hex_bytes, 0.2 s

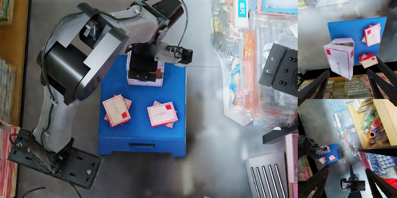R 263 676 209, 16 89 43, 94 0 -35, 92. L -4 1035 346, -2 100 -3, -11 -3 -99, 91. Camera 1459, 1 97 23, 100 -1 0

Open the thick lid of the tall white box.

8008008008008008000007ED8028388547EB80C000
